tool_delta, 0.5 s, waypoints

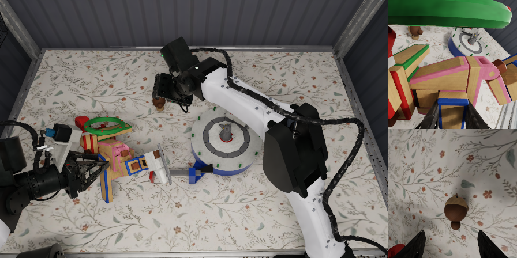R -76 615 461, -45 81 37, 88 47 5, 64. L -206 558 222, 74 43 52, 67 -40 -62, 31. Camera 709, 1 87 49, 100 -2 0

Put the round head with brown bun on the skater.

R495505504498498500501 L502503500498501501469
